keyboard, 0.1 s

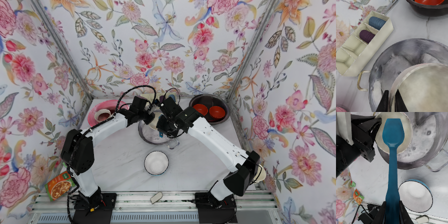R -31 609 394, -41 85 34, 84 49 -20, 19. L -95 699 565, 41 69 60, 63 27 -73, 9. Camera 872, 0 77 64, 100 0 0

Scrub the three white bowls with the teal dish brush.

R> x19 L> x9
